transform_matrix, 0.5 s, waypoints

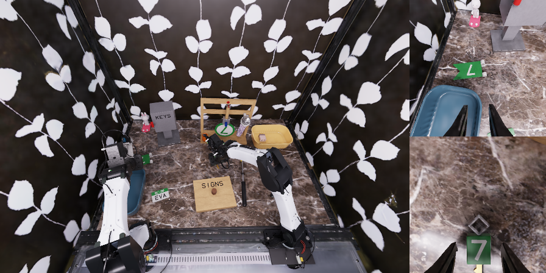R 402 -9 19, 34 11 -93, 31 -95 -1, 52. L 297 383 200, 70 11 -71, 17 -99 1, 27. Camera -131 74 873, 64 -2 -77, -1 -100 1
right matrix: 0.890 0.309 0.337 0.402 0.287 -0.951 0.114 -0.009 0.356 -0.005 -0.935 0.019; gripper: 0.052
left matrix: 0.696 0.168 0.698 0.297 0.125 -0.986 0.113 0.383 0.707 0.008 -0.707 0.200; gripper: 0.027

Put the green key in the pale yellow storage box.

right matrix: 0.897 0.301 0.323 0.400 0.281 -0.954 0.108 -0.011 0.341 -0.006 -0.940 0.014; gripper: 0.016
left matrix: 0.697 0.168 0.697 0.297 0.125 -0.986 0.113 0.383 0.706 0.008 -0.708 0.200
